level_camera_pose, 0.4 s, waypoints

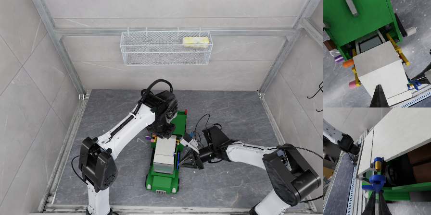R 81 782 322, -90 37 -23, 9 66 75, 6. L 7 707 417, 15 99 8, 85 -9 -52, 0. Camera 899, 0 78 63, 100 0 0
R520695331410537477509566575006 L502677354515599508585491448000

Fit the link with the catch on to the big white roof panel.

R519696330410538478509566575000
